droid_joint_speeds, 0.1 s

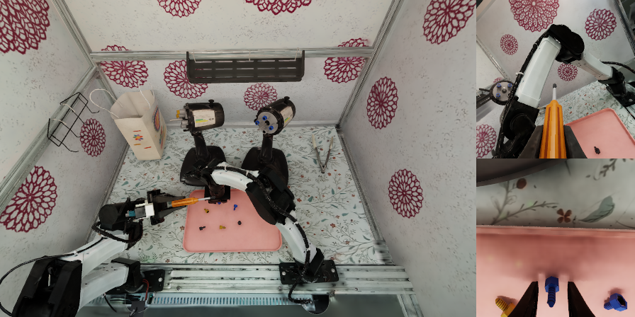R joints 47 127 98 -61 0 49, 289 10 23, 4 2 -100, -2 -100 -2, 28. L joints -13 63 13 81 73 3, 164 103 269, 2 -99 16, -83 -11 -55, 19. Camera -159 -76 894, 61 0 -79, -5 -100 -3

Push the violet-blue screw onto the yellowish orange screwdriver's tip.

[0.00, 0.00, 0.00, 0.00, 0.00, 0.00, 0.71, 0.00, 0.00, 0.00, 0.00, 0.00, 0.00, 1.00]
